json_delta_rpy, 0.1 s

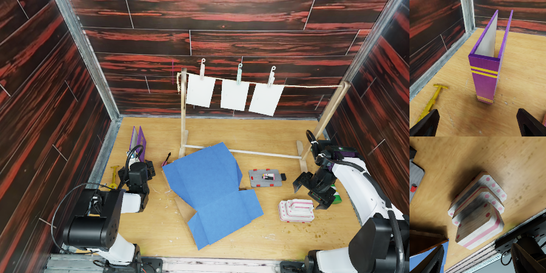R 220 -307 146, -10 6 -99, -73 -68 3, 82. L 376 367 87, 82 41 -41, 42 -91 -7, 91. Camera -101 53 893, 63 2 -78, 3 -100 0

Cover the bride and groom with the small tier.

{"right": {"position": {"x": 0.4, "y": 0.0, "z": 0.1}, "rotation": {"roll": 0.6, "pitch": 0.4, "yaw": 3.9}, "grip": 0.92}}
